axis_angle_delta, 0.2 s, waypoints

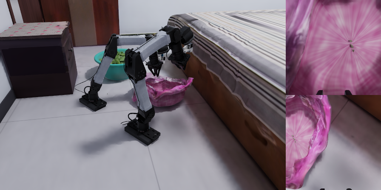R 272 -272 324, 48 1 -88, 0 -100 -1, 23. L 352 -22 176, 13 -10 -99, 9 -99 12, 24. Camera -697 -878 797, 63 59 -50, 68 -73 0

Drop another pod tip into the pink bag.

right position: 0.0 0.0 0.0; rotation: 0.33 -0.53 0.78 0.1; gripper: 2.4
left position: -2.3 4.5 3.0; rotation: -0.42 0.90 0.09 1.2
